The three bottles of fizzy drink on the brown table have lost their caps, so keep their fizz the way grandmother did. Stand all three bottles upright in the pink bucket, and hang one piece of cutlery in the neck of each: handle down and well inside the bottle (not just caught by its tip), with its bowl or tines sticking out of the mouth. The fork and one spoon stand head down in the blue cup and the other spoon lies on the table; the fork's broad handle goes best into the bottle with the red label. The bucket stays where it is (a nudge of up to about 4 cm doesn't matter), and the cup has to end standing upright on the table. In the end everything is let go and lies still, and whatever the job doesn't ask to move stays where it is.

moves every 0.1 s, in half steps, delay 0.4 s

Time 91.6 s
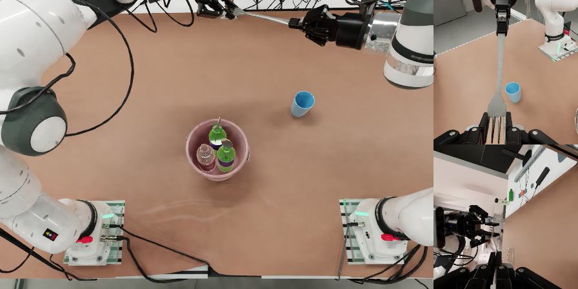C571 R543634377416530545536593506005e644587246 L509643394577561482462522410025e402600299

hold
R500500500500500500529
R500500500500500500529
R500500500500500500529
R500500500500500500517
R500500500500500500505
L498498496
L500498496
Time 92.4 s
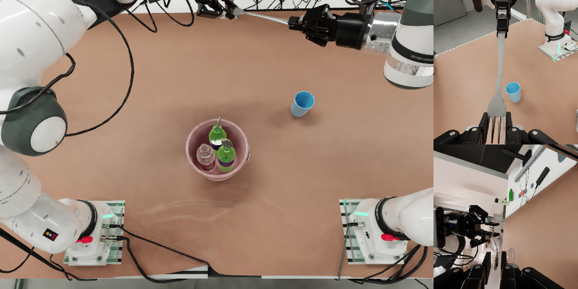C571 R543634377416530545536593506029e644587246 L509643394577561482462522410025e402600299

L500498496
L500498496
L500498496
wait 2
R516494490
R532488481
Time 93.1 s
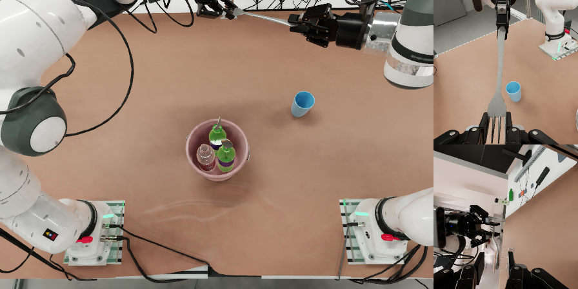C571 R543634377416530545536593506034e644587246 L508643394577561482462523410025e402600299

R559484475500500500505
R579484472500500500505
R594494482500500500527 L490496488506504504490
R602504494500500502522 L483494476512508508490
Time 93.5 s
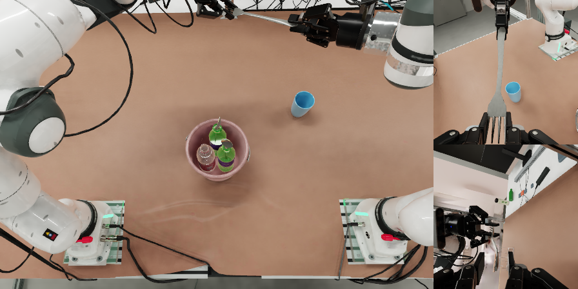C571 R543633376416530545536593506034e645587244 L508643394577561482462523410025e402600298

R598514504498500502539 L465486449526514517490
R592520512498500500527 L452480427535518523490
R572518512500500500527 L436472400545524527490
R554514509500500500519 L423470382551528529490
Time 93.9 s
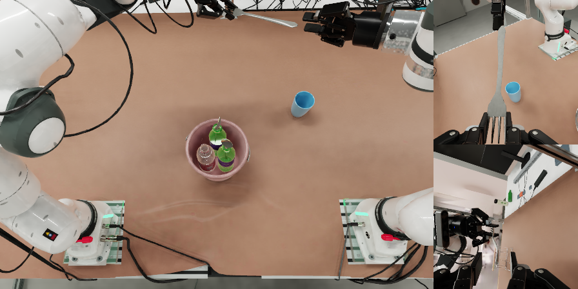C571 R555631375416530545537593507052e648589239 L508643393576562483460524412025e401599296

R532510503502498500508 L415470372555530531490
R518506498 L411472370557530533490
R510504496 L409474370559532533490
R508502496 L411476372559532533490
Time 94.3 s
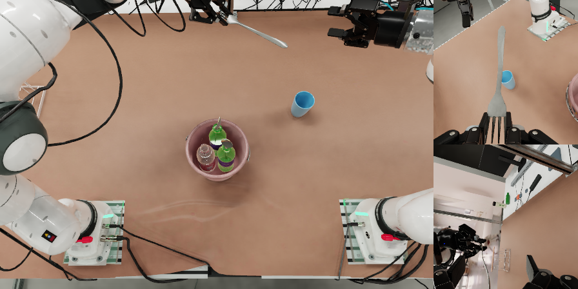C571 R567633377416530545536593505088e650590236 L501639382566575489446536424025e396593285

R508502498 L411478376559532533490
R508502498 L411478380559530533490
R506500498 L411476384561530531490
R504500498 L411472386561530531490
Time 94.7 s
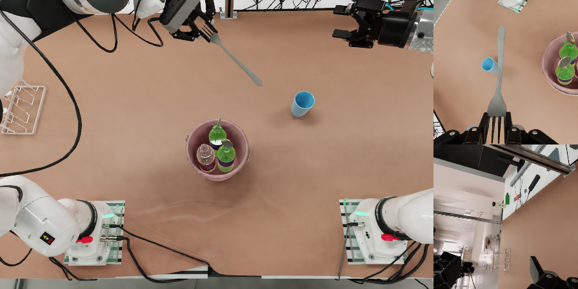C571 R568634377416530545536593504088e650590236 L490634363550586504428545448025e384587264

L423478388561530531490
L435484390561530533490
L464500397561530533490
L488512402561530531490
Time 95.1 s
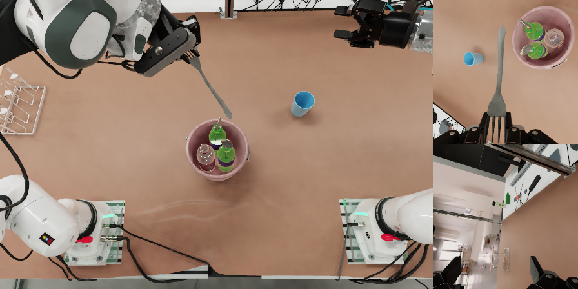C571 R569634377416530545536593506088e650590236 L479630344537590524413542476025e371588242

L520530410561530531490
L542542415561530531490
L550546431555528529490
L553544443551524525490
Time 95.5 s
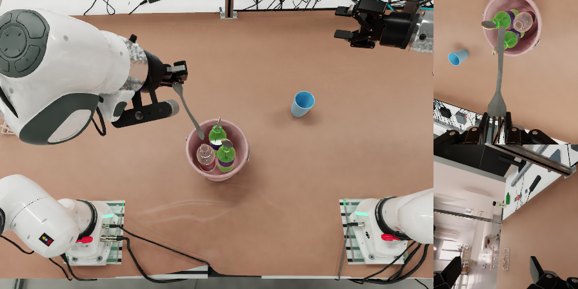C571 R569634377416530545536593506088e650590236 L473629326527584547404529503025e360596225

L543540473538516517490
L534534495526508509490
L524526519516502502490
L519518532508498498490
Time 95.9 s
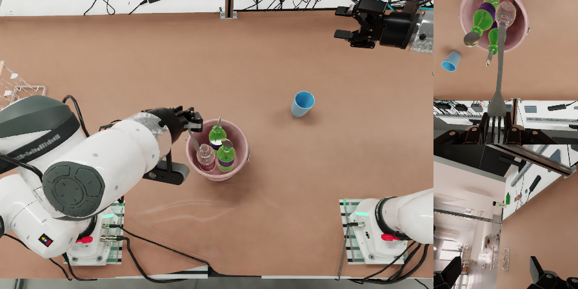C571 R569634377416530545536593506088e650590236 L480639312524572566404507527025e358601215

L515504530504496496490
L515492522502496496490
L516484514502496496490
L518482510500496496490
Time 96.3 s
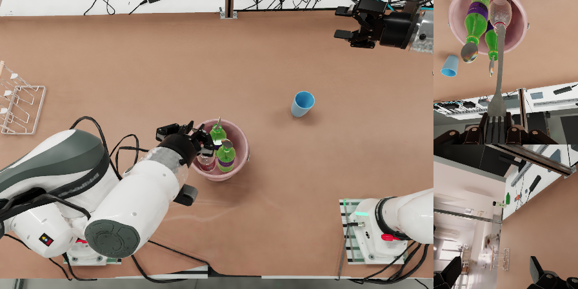C571 R569634377416530545536593506088e650590236 L484647311524566572405499533025e359603213

L518482510500496496490
L518480510500496494490
L518482508
L516486506
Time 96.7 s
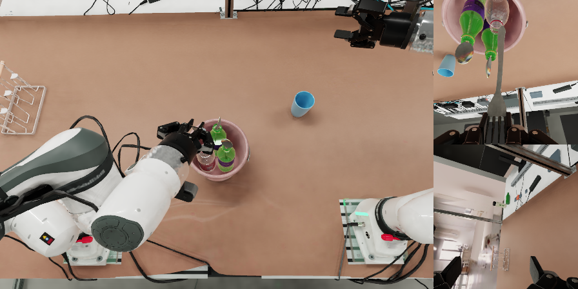C571 R569634377416530545536593506088e650590236 L483649312523565572405498532025e360603212

L510492504
L506496502
hold
hold
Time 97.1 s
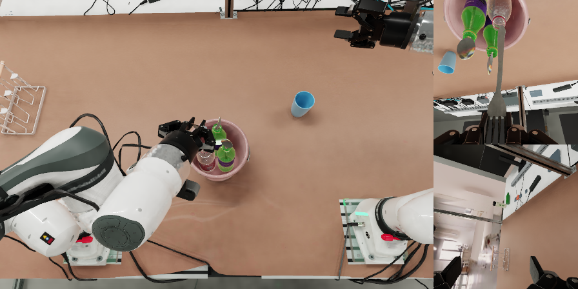C571 R569634377416530545536593506088e650590236 L485647313524564573405500531025e361602213

L494500498
L494500498
L494500498
L494500498
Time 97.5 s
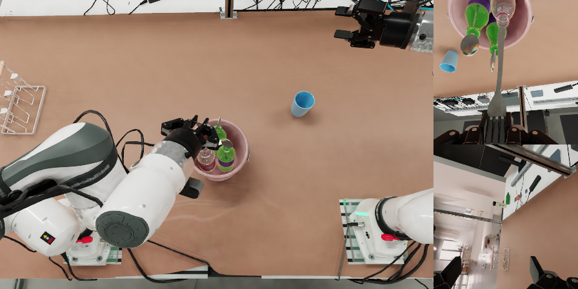C571 R569634377416530545536593506088e650590236 L486646314524565572405501531025e363601214

L494500498
L494500498
L494500498
L494500498
L494500498
L496498498
L496498498
L496498498
L496498498
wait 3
L500504500
hold
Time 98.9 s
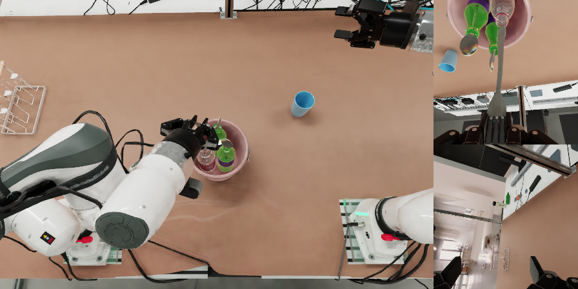C571 R569634377416530545536593506088e650590236 L486646314524565573405501531025e362601213

hold
hold
hold
hold
L502506500
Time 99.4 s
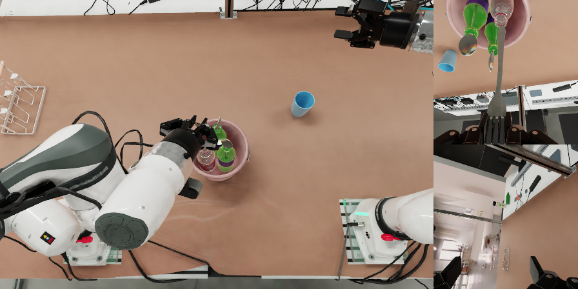C571 R569634377416530545536593506088e650590236 L485646314523565573405500531025e362602213

L502510500502500498490
L502514500
L504516502504498496490
L504510502
L504504504
L504498506
L502494508
L502494508
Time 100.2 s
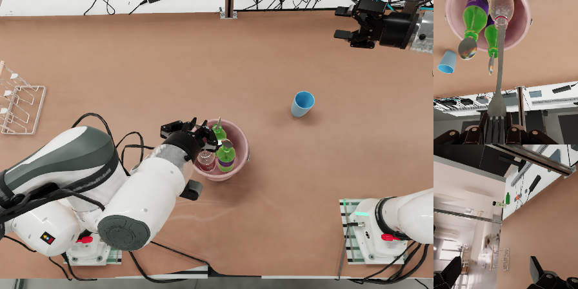C571 R569634377416530545536593506088e650590236 L485649313523564573405501530025e362602213

L502494510
L500496508
L500498506
hold
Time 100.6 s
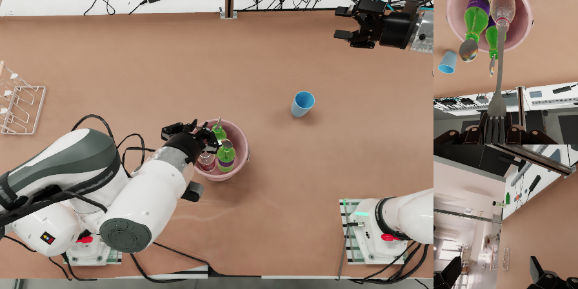C571 R569634377416530545536593506088e650590236 L486649313524564573405501530025e362602213

hold
hold
hold
L500508498
